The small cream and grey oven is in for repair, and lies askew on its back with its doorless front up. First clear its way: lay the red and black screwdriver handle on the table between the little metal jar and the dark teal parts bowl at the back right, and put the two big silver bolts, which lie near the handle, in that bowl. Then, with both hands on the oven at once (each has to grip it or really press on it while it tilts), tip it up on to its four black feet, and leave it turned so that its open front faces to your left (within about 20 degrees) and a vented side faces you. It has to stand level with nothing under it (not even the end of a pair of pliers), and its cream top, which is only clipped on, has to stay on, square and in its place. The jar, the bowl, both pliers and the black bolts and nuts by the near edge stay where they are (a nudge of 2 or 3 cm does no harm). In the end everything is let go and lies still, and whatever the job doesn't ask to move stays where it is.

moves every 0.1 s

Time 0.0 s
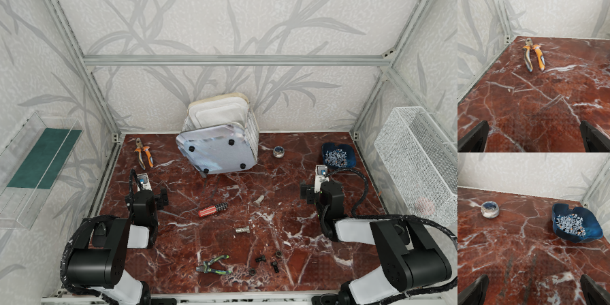C550 R581700383513538592598482493093 L422705377471538588596507528094

R469509491492481495500
R437517481483462489500
R417514476481451487491
R411506475483448488491
R414499478485450490491
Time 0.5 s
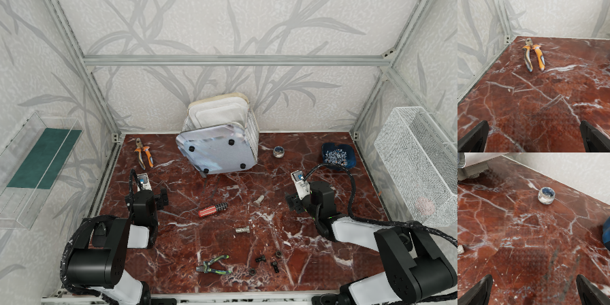C550 R558704377480554582588474539084 L422705377471538588596507528094

R417499476486450490500
R418500474485450490493
R420506471484450489495
R424512469483451488494
R427515466482452488500
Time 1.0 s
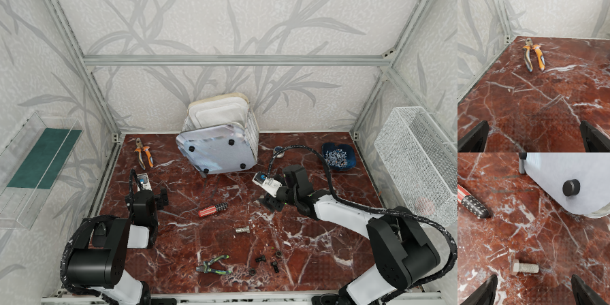C550 R526702372446569549546474585073 L422705377471538588596507528094

R432517465482453489494
R435517463481453489495
R435517467483454490493
R434515472484456491495
R447520480489469494500
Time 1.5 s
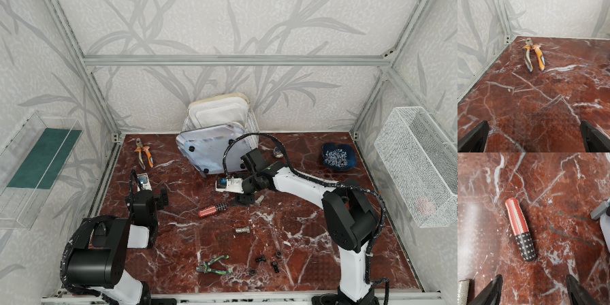C550 R496706369440580508492484598064 L422705377471538588596507528094

R464525486493483496500
R487521484493492497500
R495511489495496498500
R497501493496497500500
R497497494497498501500
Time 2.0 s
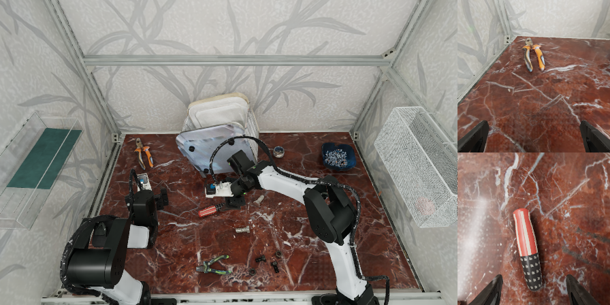C550 R490712367442582500482488598064 L422705377471538588596507528094

R498499493497498500500
R498500492496498500500
R498500493497498500500
R498500494497498500500
R499502495
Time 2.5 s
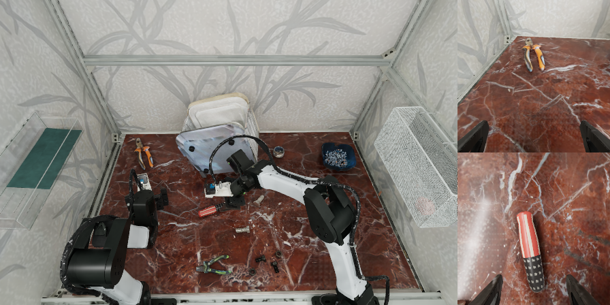C550 R490712365442581497481490598064 L422705377471538588596507528094

R500503497
R500502499
hold
hold
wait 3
R493508502502501501500
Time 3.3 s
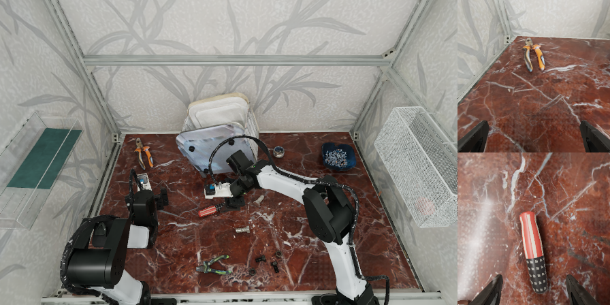C550 R490712365442582496480491598064 L422705377471538588596507528094

R485515504502502502500
R482523502502502502500
R482528501
R486527502501502500500
R489526503
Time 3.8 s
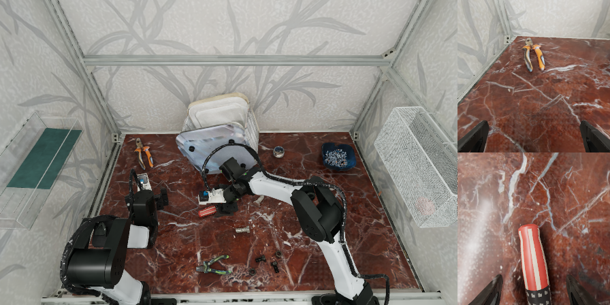C550 R483721363441581494478491597064 L422705377471538588596507528094

R495522503501502499493
R499516504501503499493
R502511504501503499489
R503512503501503498492
R504513502500503497489
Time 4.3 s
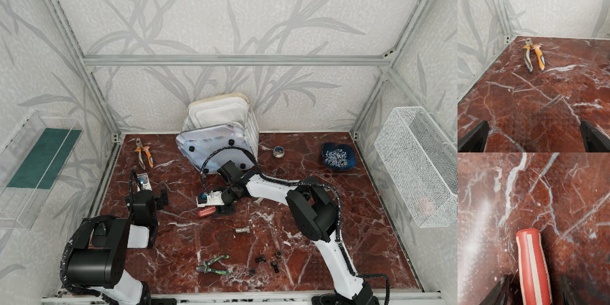C550 R481724363440580494478491597048 L422705377471538588596507528094

R505513501500503497493
R506513501500503497460
R506512501500503496460
R508512499499503496474
R509511497498503495474
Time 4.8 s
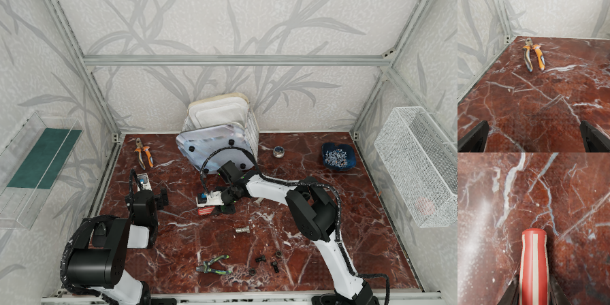C550 R481724363440580495478490597027 L422705377471538588596507528094

R510505497497504494474
R512499497496505493490
R515476503497513495490
R516454509499519497490
R536443517502531501490
R555437524505539505490
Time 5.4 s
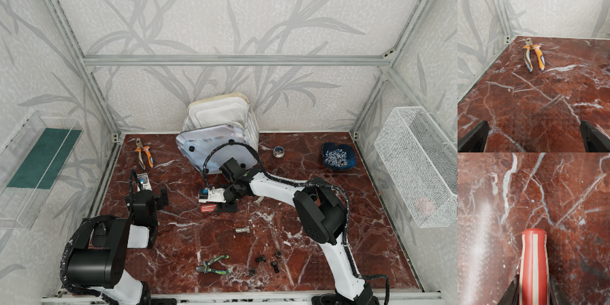C550 R487717362443582500493495600027 L422705377471538588596507528094

R575453525505543505490
R585468533505545505490
R589484533504545504490
R589490529503544503490
R586489534504544503490
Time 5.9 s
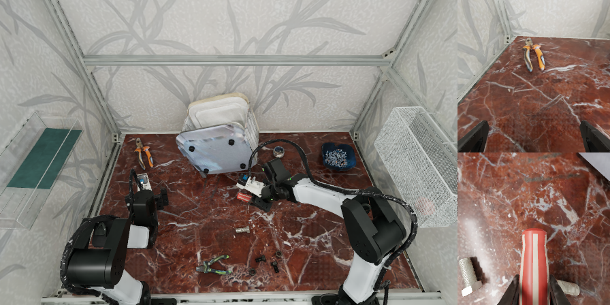C550 R521711368451583526544498590027 L422705377471538588596507528094

R585485540505545503490
R583485549505547503490
R582488552504548502490
R576491558503547501490
R571492563502547501490
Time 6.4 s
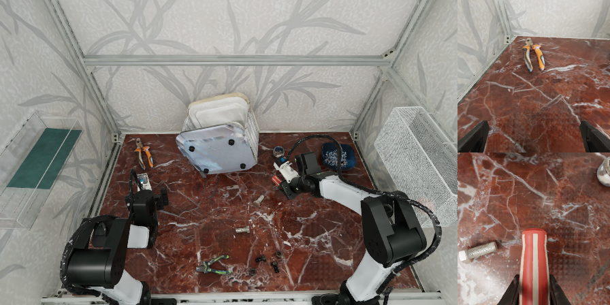C550 R552710385471583547584500554027 L422705377471538588596507528094

R564493572502546500490
R561496572501546499490
R557497572500545499490
R556496572500545499490
R553499571503540499490
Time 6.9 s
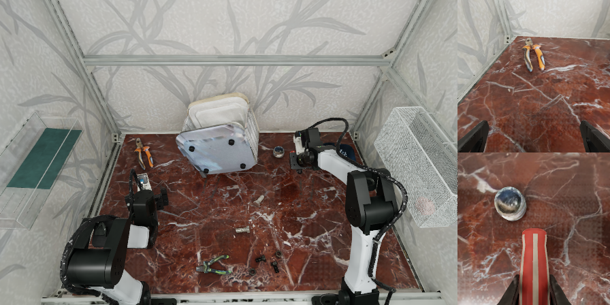C550 R569711416495584554600501507027 L422705377471538588596507528094

R550502568505535499490
R539514547506523499490
R529522530507513499490
R521524511505507498490
R515520508505506498490
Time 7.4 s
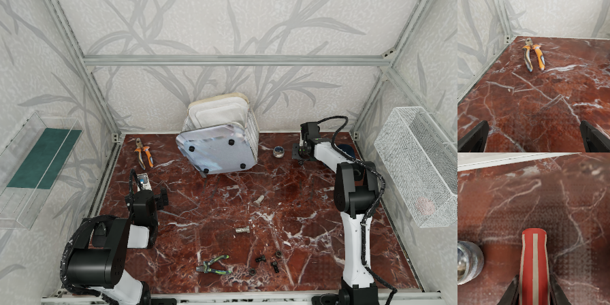C550 R577720430505583555599502489027 L422705377471538588596507528094

R513514506504505498490
R513510504503505497490
R513504504504505497490
R513500504504505497490
R513500504504505497490
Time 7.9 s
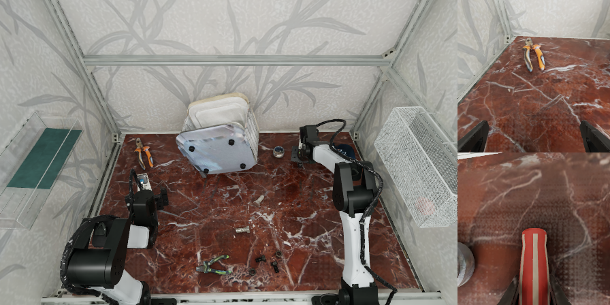C550 R577724430505584555599502488027 L422705377471538588596507528094

R514500503504505497490
R513500503504505497490
R513500503504505497490
R513500503503505498490
R513500503503505498490
R513500502503505498490
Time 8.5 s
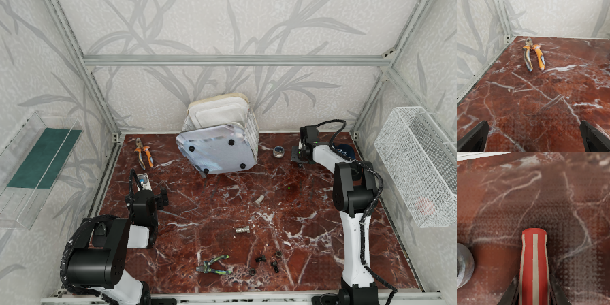C550 R577724430505583556599502488027 L422705377471538588596507528094

R513499502503505498490
R512500502502504498490
R512500502502504497490
R512499502502504497490
R511500502501504498490
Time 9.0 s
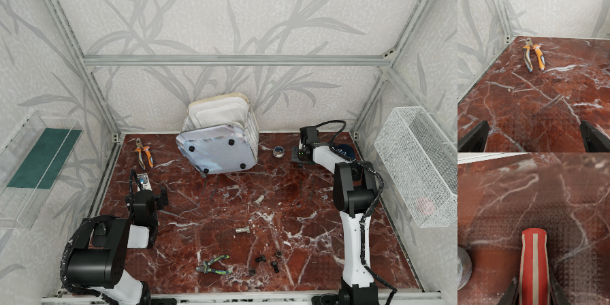C550 R578724431506582557599501487027 L422705377471538588596507528094

R510500501500503498490
R508500500
R502500500
R496500500
R494500500
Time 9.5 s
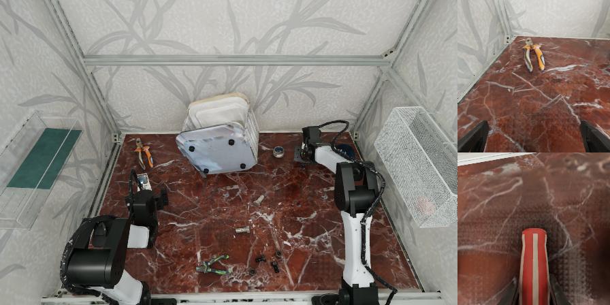C550 R581724431510582557599499483027 L422705377471538588596507528094

R494500500
R496499500
R497500500
R497500500
R497499500
R498499500
R498500500
R498501498499500501522
R498502495498500501522
R500488487496502501519
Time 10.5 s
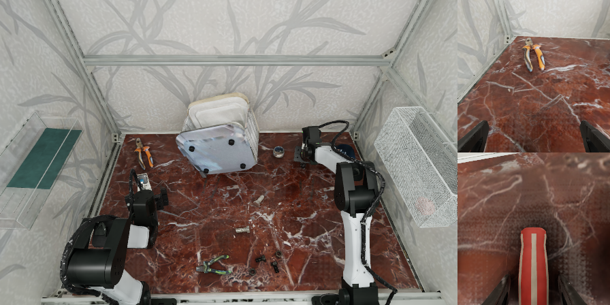C550 R581724430510582556599499483048 L422705377471538588596507528094

R501474480495504500500
R496449469496509500500
R490425461497514500500
R471426453502517500500
R456441445504518500500
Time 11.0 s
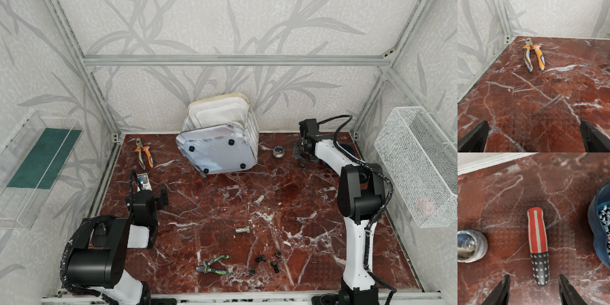C550 R575708420515584552596500472048 L422705377471538588596507528094

R447468433501517500500
R447488428498518500500
R452495428498518500500
R456493431499519499500
R460493436501519499500
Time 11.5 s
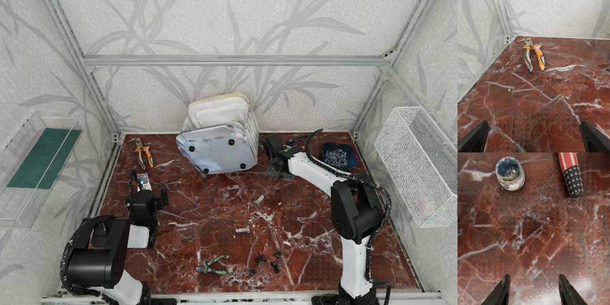C550 R547706394520587545592500460048 L422705377471538588596507528094

R462495440502518500500
R463501442502516500500
R463504445502515500500
R474513460501510499500
R487524474500506497500
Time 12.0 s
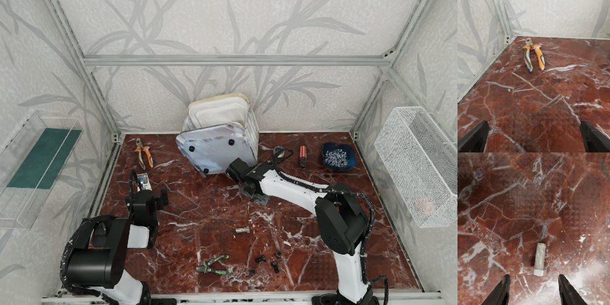C550 R525708373520588543587504451048 L422705377471538588596507528094

R502522489499504495500
R512515496500504494500
R512505498501502495500
R512500499502502496500
R512500499502501495500
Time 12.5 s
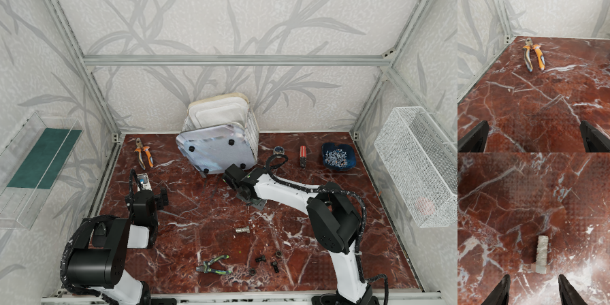C550 R524713372522588542586503449048 L422705377471538588596507528094

R512500498501501495500
R510499498501501496500
R507497499
R505497499
R502496500
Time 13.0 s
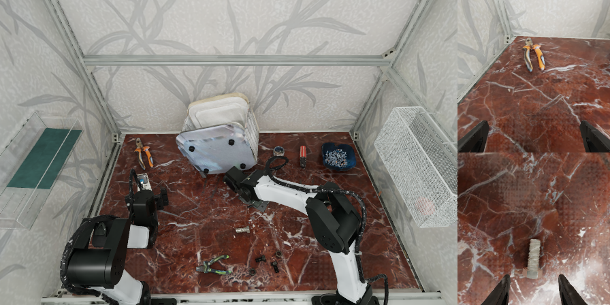C550 R527714371526587542586499448048 L422705377471538588596507528094

R501496500
R500496501
R500496500
R500496500
R500497500
hold
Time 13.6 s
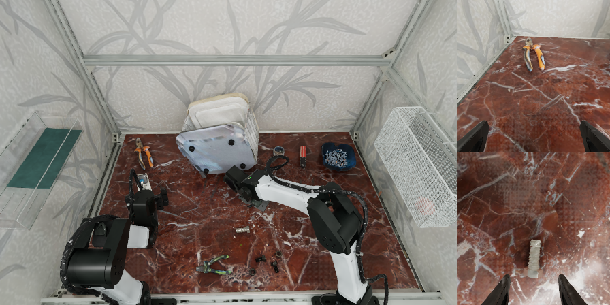C550 R527713372525587543586501448048 L422705377471538588596507528094

hold
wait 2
R499509507501499501500
R499517515502498502500
R502524517502498502500
R502529517
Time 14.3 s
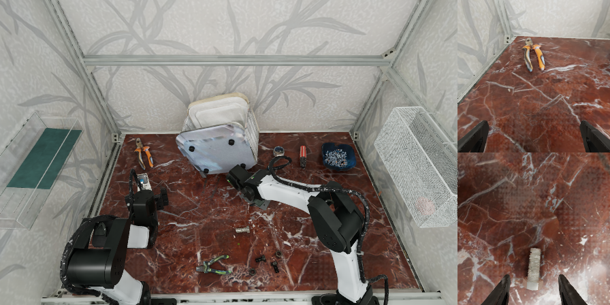C550 R529715374525586545585503447048 L422705377471538588596507528094

R502534513499498500500
R500537509498498499500
R500535504497498498500
R499530500497498498500
R499523499497498499491
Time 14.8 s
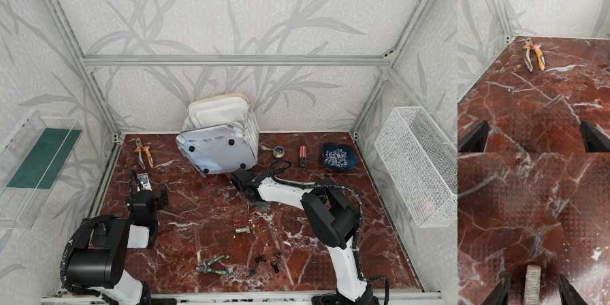C550 R531723377525586545585503447046 L422705377471538588596507528094

R499520499497498499491
R499518498497498498489
R499518498496498498494
R499517498496498498464
R499517498496498498466
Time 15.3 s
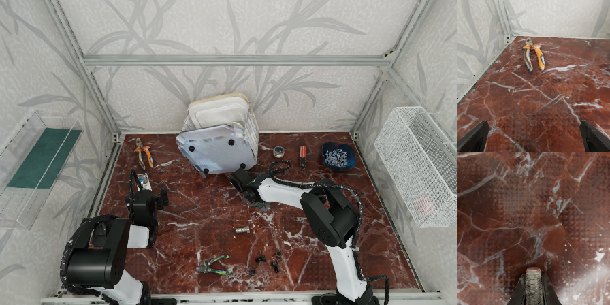C550 R531723377525586545584503447015 L422705377471538588596507528094

R500515496495498497486
R501514494495498497486
R503508492493498496486
R505501490493498495490
R509482492492497495490
R510462496493497496490
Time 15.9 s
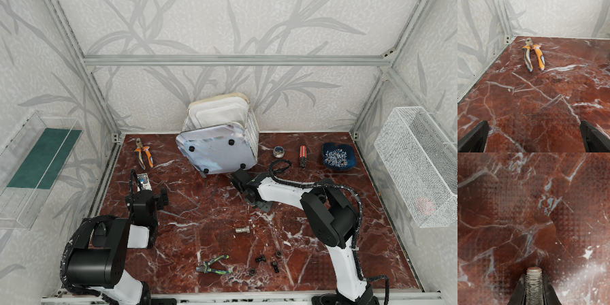C550 R533723375529587540585496447015 L422705377471538588596507528094

R519448512497499500490
R528438526501500504490
R545449538503502505490
R556465544504501505490
R562481541501501503490
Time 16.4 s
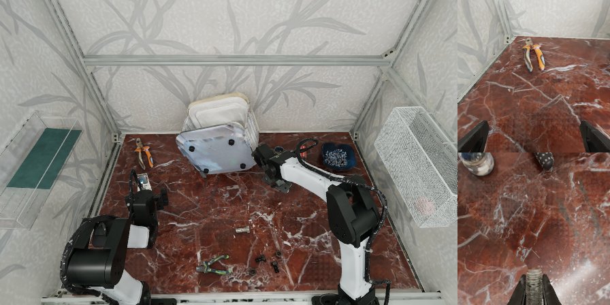C550 R552708386531587538581497441015 L422705377471538588596507528094

R562488539500500502490
R560488539501499503490
R559486542502499503490
R558486546503498503490
R558491547502497503490
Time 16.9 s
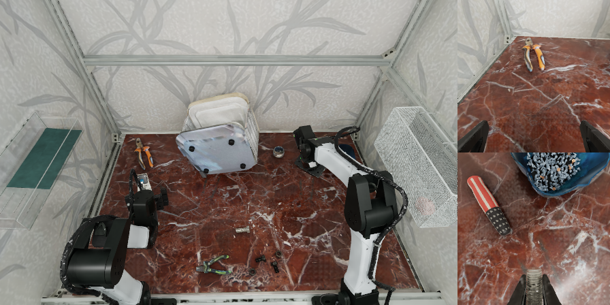C550 R583704400534588534575497434015 L422705377471538588596507528094

R558498544499495502490
R559501542498493502490
R561498544500493502490
R562494547503494502490
R552506546506495501490
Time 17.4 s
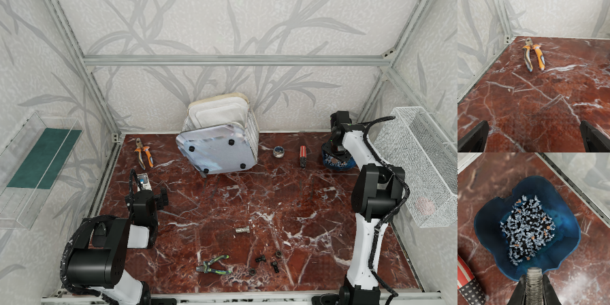C550 R613703416534588534574497432015 L422705377471538588596507528094

R541519543507496501490
R520534530505496501490
R507538525506497501490
R497531519506496501490
R495524515506497501490
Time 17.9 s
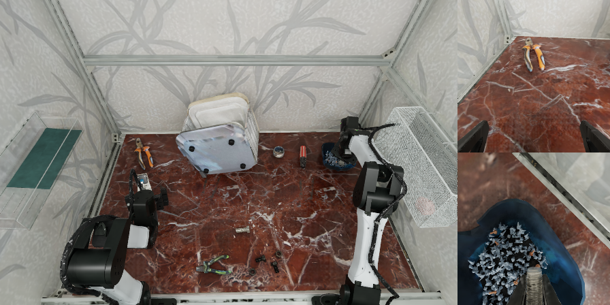C550 R623716420534588533573497432015 L422705377471538588596507528094

R494518514504497502490
R494516511503497502490
R494511511503497502490
R494507511503497502490
R494505512504497502490
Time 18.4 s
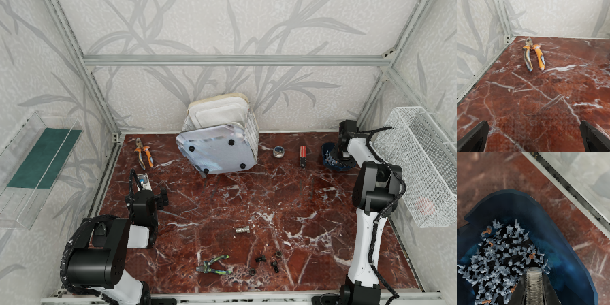C550 R623720420534588532573497432015 L422705377471538588596507528094

R494505512504497501490
R494504512504497501490
R495505511503497501490
R495505509503498501490
R496503506
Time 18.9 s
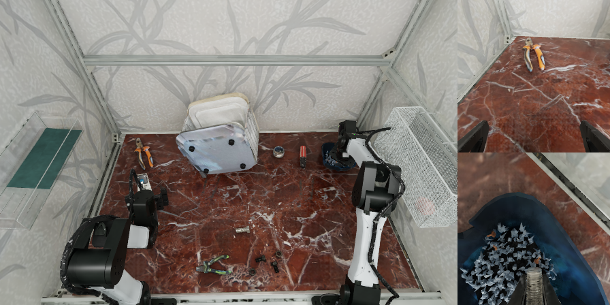C550 R622721422533588535574499433015 L422705377471538588596507528094

R497500505
R497501502
R497501500
R498500500
hold
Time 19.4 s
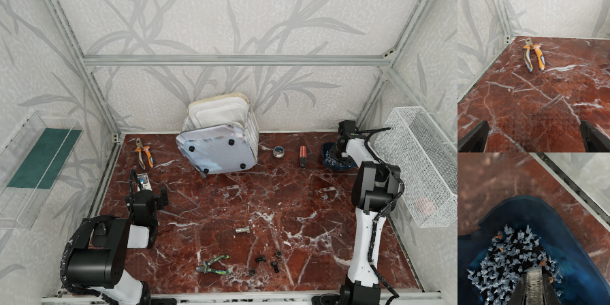C550 R622721423532587536574500433015 L422705377471538588596507528094

hold
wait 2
R500501496498500501521
R499502493497500501521
R493488491496495501517
R488473488495491502500
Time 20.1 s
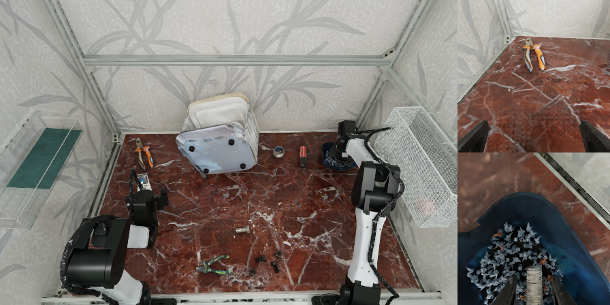C550 R621721423531588535576499435034 L422705377471538588596507528094

R477446487500476500500
R469419488505462500500
R452421477509455499500
R440433471512454499500
R427463458508454499506
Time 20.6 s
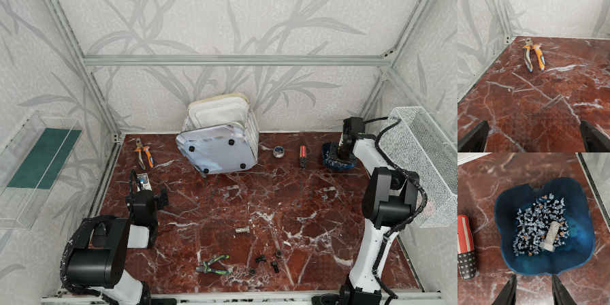C550 R606703411513588546596500472036 L422705377471538588596507528094

R422482456505453500506
R423489455504454500505
R426487453505455501500
R427482453506456501500
R427481453507456502500
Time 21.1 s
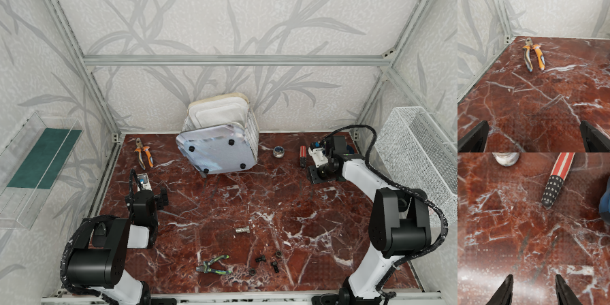C550 R576704389486589543596501529042 L422705377471538588596507528094

R427484453506456502500
R428489451505456503500
R431493452504458503505
R435496451504460503505
R437497452503462503500
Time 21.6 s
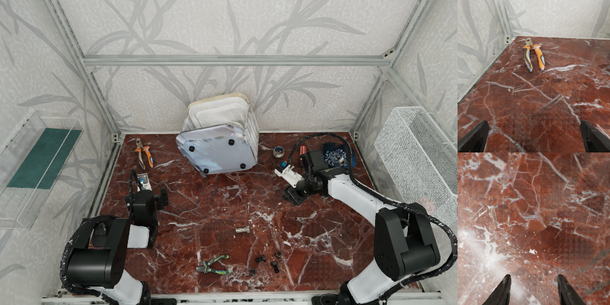C550 R548704369465588531567500574046 L422705377471538588596507528094

R439498453503463503500
R440499454503463504500
R441501452502463504500
R440502455503464504500
R439504457503465504500
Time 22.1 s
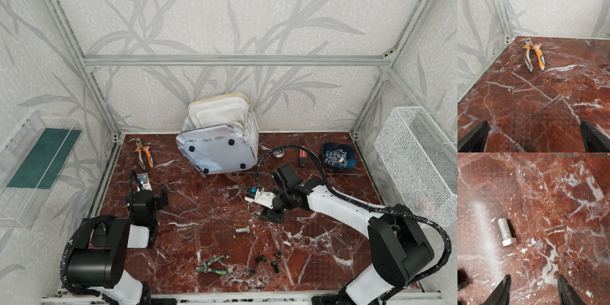C550 R524707351453587513524498597046 L422705377471538588596507528094

R454516467500475502505
R469524478497485501505
R484515491498494502500
R492505497499498503500
R496497498499499503500
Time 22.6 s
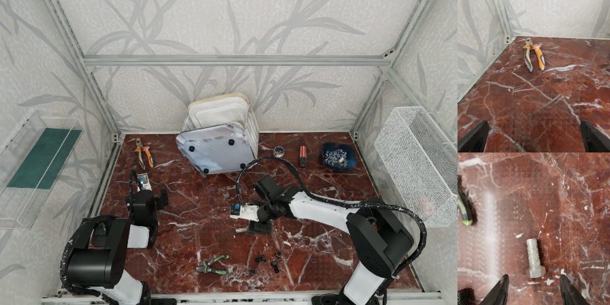C550 R514714344452588505507498600051 L422705377471538588596507528094

R497497497498499503500
R498497496498499502500
R498497495498499502500
R499498496
R500498497
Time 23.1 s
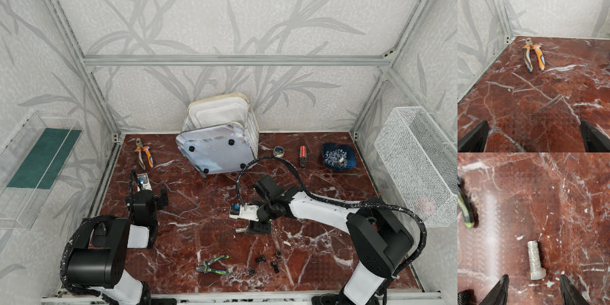C550 R514714344451587504506499600051 L422705377471538588596507528094

R500498497
R501499498
R501499499
R502499499
hold
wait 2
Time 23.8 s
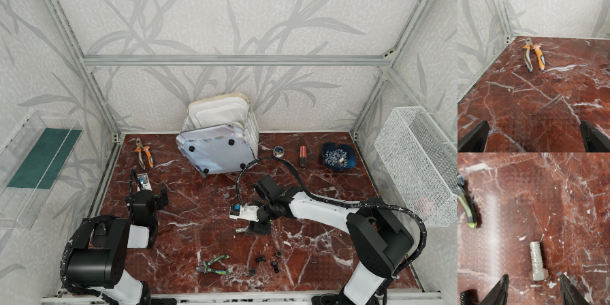C550 R514714343450587503506500600051 L422705377471538588596507528094

hold
hold
hold
hold
hold
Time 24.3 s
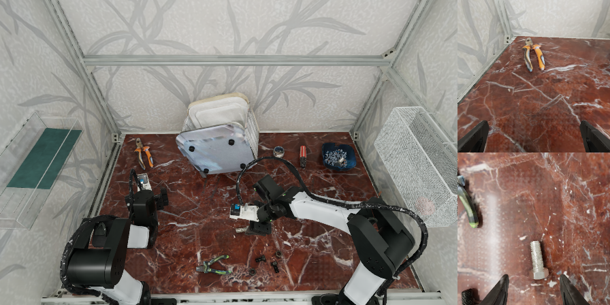C550 R514713343450587503506500600051 L422705377471538588596507528094

hold
R490511505502494501500
R479523509504487503500
R476534510503489503500
R476539509502494502500
R482527506502497502494
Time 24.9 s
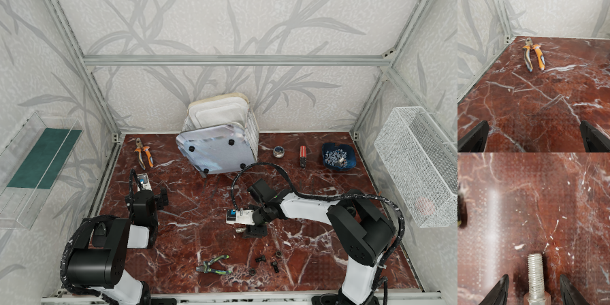C550 R510723344451587498498501600050 L422705377471538588596507528094

R487516504502498502494
R493511503501499501491
R496512500499499500494
R497513498498499499491
R498513498498499499494
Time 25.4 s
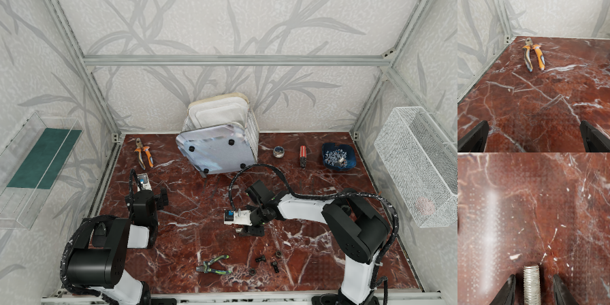C550 R508724344449586499497499600036 L422705377471538588596507528094

R498512498498500499463
R499512498499500498466
R501512497498500497479
R502511496497500497480
R504506494496501495480
R507500492495502494490
R511478497495508494490 L504490502497498492500
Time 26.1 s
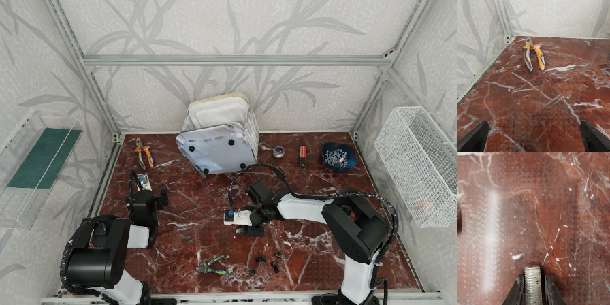C550 R509724343450587498497501600021 L422705376471539587596507528094

R514457503496514495490 L508481504493495484500
R527443524501525499490 L511469508491493477500
R535435546507534504490 L515466508490492473500
R552452562508539504490 L516480501484493471500
R563472566506539503490 L517492494480493470500
